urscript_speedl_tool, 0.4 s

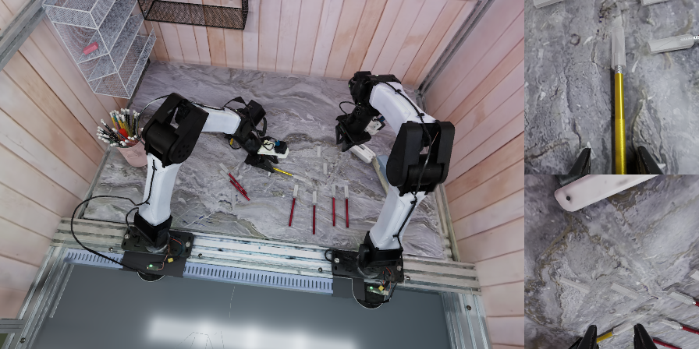R 275 749 511, -13 99 -6, 37 0 -93, 24. L 57 836 483, 65 71 -28, -39 0 -92, 34. Camera 850, 2 88 47, 100 -2 0

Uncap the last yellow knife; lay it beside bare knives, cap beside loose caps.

speedl(in_tool([0.000, 0.000, 0.000, 0.00, 0.00, 0.00]), a=5) # right
rq_move(186) # right
speedl(in_tool([0.017, -0.011, -0.006, 0.03, 0.06, 0.03]), a=5) # left
rq_move(160) # left
